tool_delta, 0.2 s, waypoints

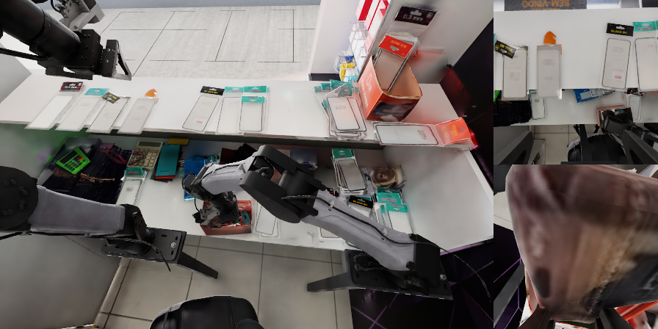R -87 725 247, 21 98 -3, -27 9 96, 35. L -312 253 398, 7 88 46, 99 -1 -14, 89. Camera 474, -5 84 53, 100 6 0

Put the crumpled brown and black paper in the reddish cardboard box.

R512507514496504502495 L500500500500500500501
